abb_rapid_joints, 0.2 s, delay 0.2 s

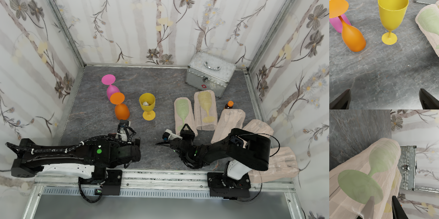R joints 69 89 22 28 64 -46, 240 -102 88, 96 -3 -29, 29 -11 95, 24. L joints -84 46 40 -62 -45 -64, 140 166 173, 74 -16 -65, -19 -98 2, 94. Camera -190 9 951, 53 0 -85, 2 -100 1
T_ROB_R: MoveAbsJ [68.9,89.4,21.7,28.3,63.9,-46.0], vmax, fine, tool0;
T_ROB_R: g_MoveTo 24.1;
T_ROB_L: MoveAbsJ [-83.9,46.5,39.8,-62.2,-45.4,-64.3], vmax, fine, tool0;
T_ROB_L: g_MoveTo 93.8;

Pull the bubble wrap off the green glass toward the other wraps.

T_ROB_R: MoveAbsJ [63.4,79.2,30.3,7.2,57.9,-45.9], vmax, fine, tool0;
T_ROB_R: g_MoveTo 0.0;
T_ROB_L: g_MoveTo 93.4;
